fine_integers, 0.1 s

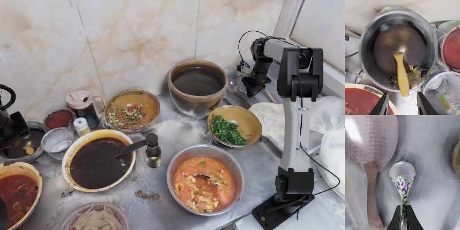R 402 -576 25, 5 0 -100, -7 -100 0, 10. L 540 278 124, 34 -1 -94, 14 -99 7, 40. Camera -74 84 710, 58 -34 -74, -50 -87 0
40179,-57643,2456,31364,-1084,781,1010,54005,27846,12390,30451,2378,5380,3979

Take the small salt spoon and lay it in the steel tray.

40256,-57737,2913,31348,-959,951,4426,54005,27846,12390,30451,2378,5380,4080
